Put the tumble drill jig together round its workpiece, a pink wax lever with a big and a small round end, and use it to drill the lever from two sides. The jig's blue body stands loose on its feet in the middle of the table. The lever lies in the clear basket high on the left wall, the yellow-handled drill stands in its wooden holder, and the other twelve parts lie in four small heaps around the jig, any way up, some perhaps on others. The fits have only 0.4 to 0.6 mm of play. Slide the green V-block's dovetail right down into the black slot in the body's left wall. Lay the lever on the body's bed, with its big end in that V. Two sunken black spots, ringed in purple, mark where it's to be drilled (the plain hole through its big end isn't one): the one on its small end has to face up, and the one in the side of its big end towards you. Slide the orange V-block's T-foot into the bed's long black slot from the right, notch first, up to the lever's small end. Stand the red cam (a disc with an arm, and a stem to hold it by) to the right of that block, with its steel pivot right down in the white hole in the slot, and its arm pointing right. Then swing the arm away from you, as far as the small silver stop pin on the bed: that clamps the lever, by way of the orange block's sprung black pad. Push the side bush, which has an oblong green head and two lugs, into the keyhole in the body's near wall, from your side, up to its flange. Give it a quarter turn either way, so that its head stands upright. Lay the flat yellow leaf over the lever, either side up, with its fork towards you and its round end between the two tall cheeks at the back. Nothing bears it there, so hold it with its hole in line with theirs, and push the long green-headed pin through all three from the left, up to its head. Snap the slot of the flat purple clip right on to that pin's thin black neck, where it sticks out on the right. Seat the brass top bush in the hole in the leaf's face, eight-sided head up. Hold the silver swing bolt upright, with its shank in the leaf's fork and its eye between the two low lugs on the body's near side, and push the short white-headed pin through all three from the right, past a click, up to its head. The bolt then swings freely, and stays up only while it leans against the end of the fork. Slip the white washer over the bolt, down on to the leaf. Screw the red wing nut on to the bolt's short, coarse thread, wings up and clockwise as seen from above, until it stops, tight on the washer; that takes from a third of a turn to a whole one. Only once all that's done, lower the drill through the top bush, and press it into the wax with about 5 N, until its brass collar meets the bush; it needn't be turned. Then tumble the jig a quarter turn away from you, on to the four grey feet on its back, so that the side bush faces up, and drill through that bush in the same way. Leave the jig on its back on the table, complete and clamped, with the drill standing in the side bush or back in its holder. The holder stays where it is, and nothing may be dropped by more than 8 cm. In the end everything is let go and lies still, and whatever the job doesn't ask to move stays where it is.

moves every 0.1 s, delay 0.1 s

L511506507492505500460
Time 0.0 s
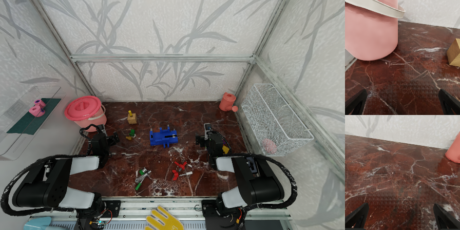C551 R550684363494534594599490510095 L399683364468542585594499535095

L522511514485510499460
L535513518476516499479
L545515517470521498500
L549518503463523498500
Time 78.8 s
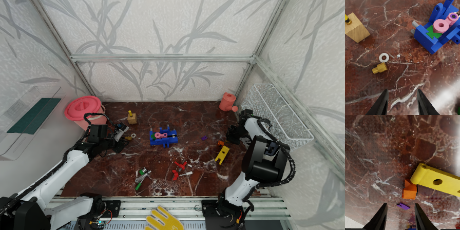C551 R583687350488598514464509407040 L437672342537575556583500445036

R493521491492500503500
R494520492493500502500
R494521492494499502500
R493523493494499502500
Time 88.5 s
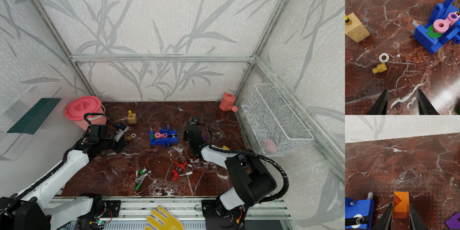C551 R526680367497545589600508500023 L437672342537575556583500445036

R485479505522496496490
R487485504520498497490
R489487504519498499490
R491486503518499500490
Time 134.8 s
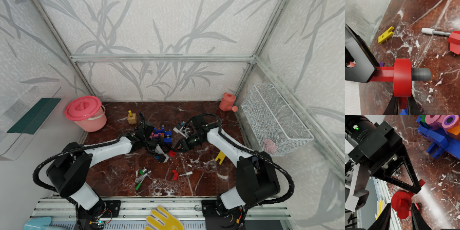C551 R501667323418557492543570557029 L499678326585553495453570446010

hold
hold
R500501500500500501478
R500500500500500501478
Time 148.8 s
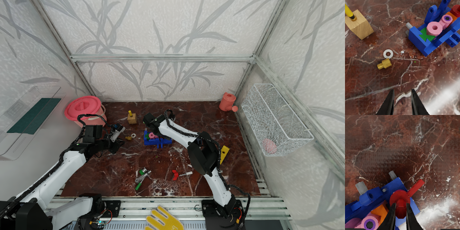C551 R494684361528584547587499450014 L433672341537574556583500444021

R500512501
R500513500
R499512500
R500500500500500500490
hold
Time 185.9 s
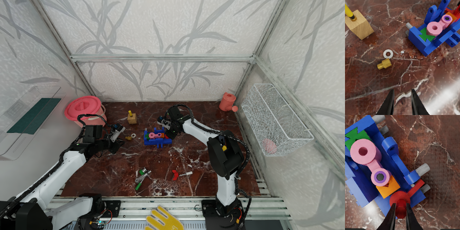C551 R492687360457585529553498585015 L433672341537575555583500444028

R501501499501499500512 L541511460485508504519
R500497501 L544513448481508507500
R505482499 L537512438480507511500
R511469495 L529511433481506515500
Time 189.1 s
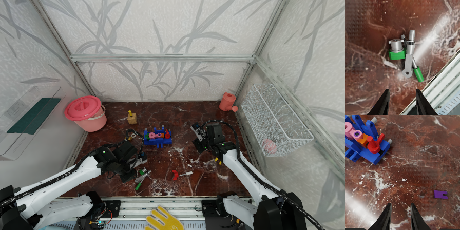C551 R531674341461572558583499556028 L452684297519598503561491421033

L500514491489509494500
L500514491489508494500
L499515492489507494500
L499515491489507493500
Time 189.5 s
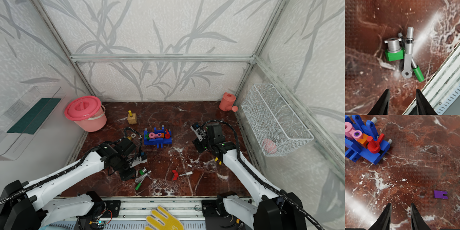C551 R531674341461572558583499556028 L451686297522597494557482420033

L500514491489507492500
L500511492491506493500
L501509491494505495500
L502507491495504496500
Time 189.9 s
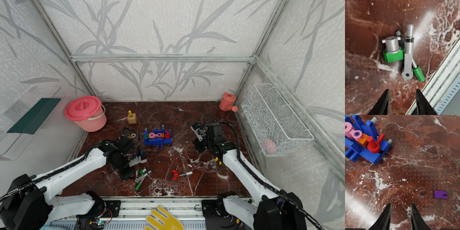C551 R531674341461572558583499556028 L450688297526595486553474419033

L501506491496503497500
L500506491496503498500
L500506492496502498500
L500505493496502499500
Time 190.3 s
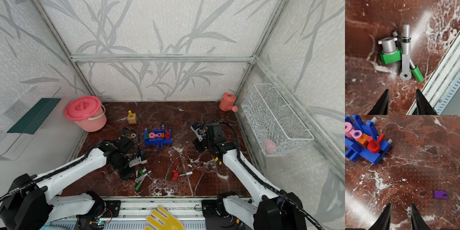C551 R531674341461572558583499556028 L451688296528595485551472419033

L500503496497501499500
L500502498
hold
hold
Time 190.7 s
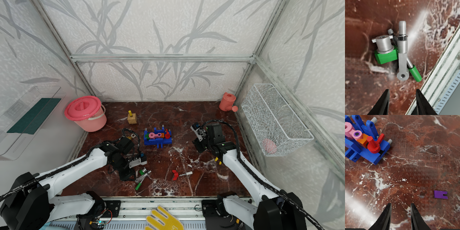C551 R531674341461572558583499556028 L451689295529594482549469419033

hold
hold
L502508498
L504515497499500501500
L505518497
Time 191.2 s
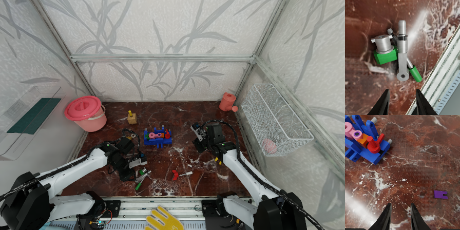C551 R531674341461572558583499556028 L451690294529594481549469419033

L506515499
L507511500
L507509501
L507508500
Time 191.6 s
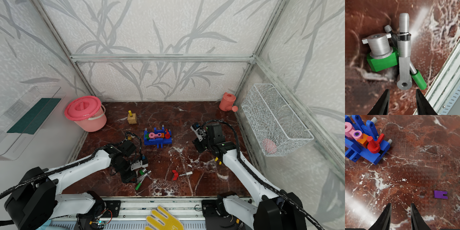C551 R531674341461572558583499556028 L451695293528594480549468419033

L506508500
L506508499
L506508499
L505505500
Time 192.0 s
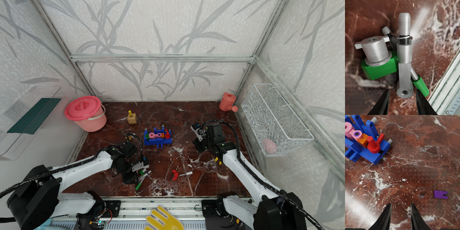C551 R531674341461572558583499556028 L452698293528594480549468419033

L504502501
L503500501
L502500500
hold
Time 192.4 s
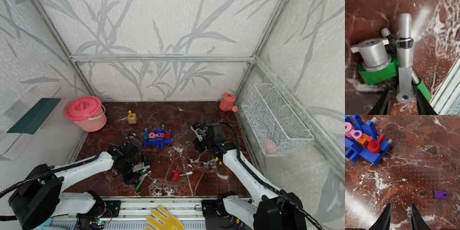C551 R531674341461572558583499556028 L453699293528594481549468419033

hold
hold
hold
hold
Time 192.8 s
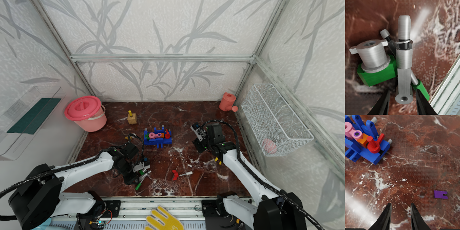C551 R531674341461572558583499556028 L453699293528594481550468419033

hold
L500500500500500500478
L500500500500500500478
L500500500500500500488
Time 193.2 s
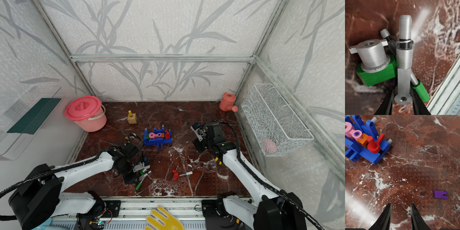C551 R531674341461572558583499556028 L453699293528594481550468419022

L500500500500500500490
L500500500500500500490
L500500500500500500490
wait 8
L499484502500501501490
L498469504
L486470526508507503490
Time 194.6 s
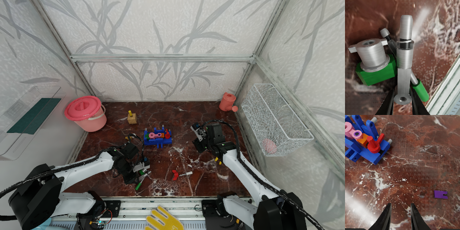C551 R531674341461572558583499556028 L453698292528594480550468420021

L473477546516514506490
L456493557519519511490
L447504558518524516490
L446507551515526517490
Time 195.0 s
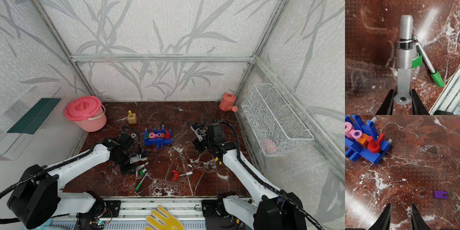C551 R531674341461572558582499557028 L446693306523597490545481413021

L449505546513526516490
L457501538511523514490
L463499534510520512490
L470498527508516510490
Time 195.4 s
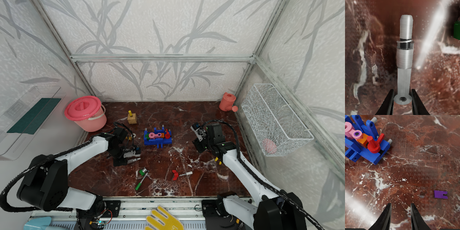C551 R531674341461572558582499557028 L432697317508600497529495404021

L474497524506513508490
L482496518504509506490
L489495514503507504490
L494495510503505503490
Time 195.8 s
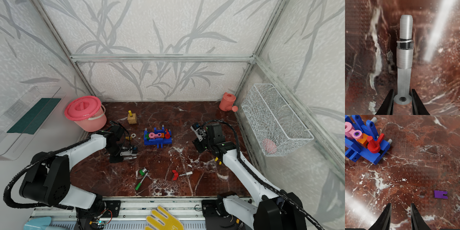C551 R531674341461572558582499557028 L425697321502600500519500402021

L495495509503503502490
L496495509502502502490
L496495508
L497496507
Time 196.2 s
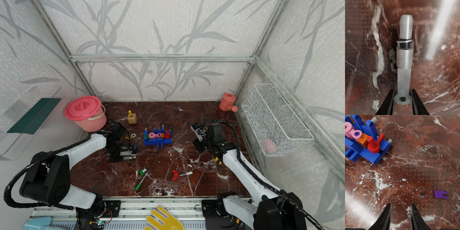C551 R531674341461572558582499557028 L424697323500600501516501401021

L497498502
L498500499
hold
hold
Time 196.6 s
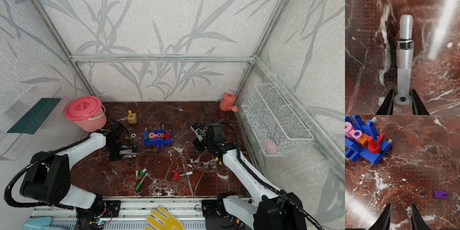C551 R531674341461572558582499557028 L424696324500600503515503401021

hold
hold
hold
hold
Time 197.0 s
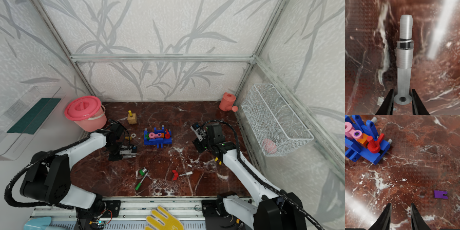C551 R531674341461572558582499557028 L424696324499600502515502401021

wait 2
L500503501
L500506500
L501509500
L501510501
L501512500
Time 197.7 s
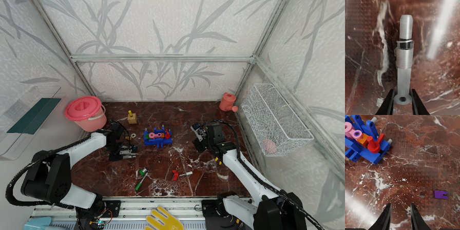C551 R531674341461572558582499557028 L423697324499600502515502401021

L500514499
L500514497
L500511497
L500508498
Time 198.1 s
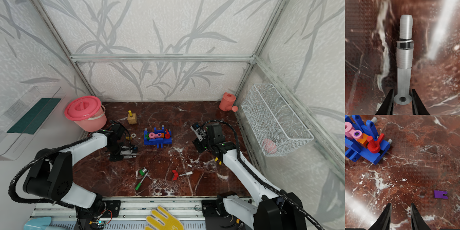C551 R531674341461572558582499557028 L424699324499600502515502401021

L500506498
L500506497
L500506496
L500506496
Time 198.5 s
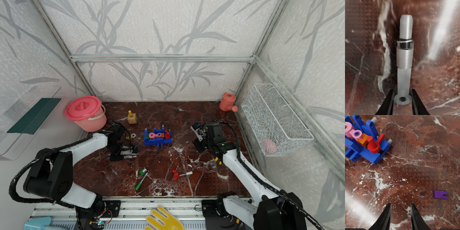C551 R531674341461572558582499557028 L424700325499600502515503401021

L500505497
L500503499
L500502499
L500502498
L500500500
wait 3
L500500501500500500514
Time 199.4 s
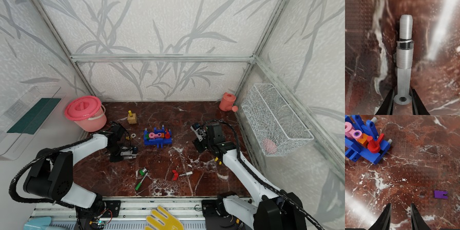C551 R531674341461572558582499557028 L424701324499600502516502401021

L500500501500500500514
L500500501501500500511
hold
hold
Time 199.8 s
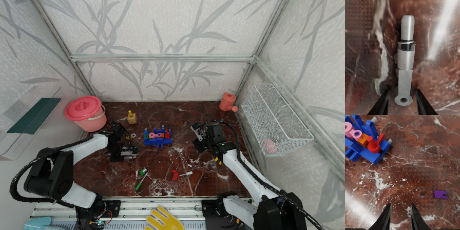C551 R531674341461572558582499557028 L424701324500600502516502401034

hold
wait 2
L500483499
L501468497
L507461490505513504500
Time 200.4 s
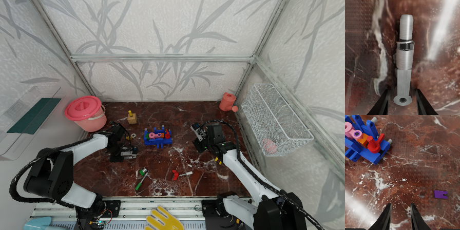C551 R531674341461572558582499557028 L423700324499600502516502401034

L513459485510525508500
L533462483510534511500
L547465486509535513500
L558471487506530513500
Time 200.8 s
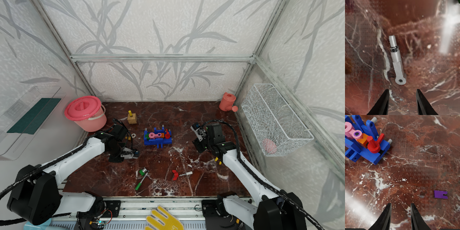C551 R531674341461572558582499557028 L430688320496599514491514401034

L565470489507523511500
L558473474507518509500
L550474459507515509500
L522475442508514509500
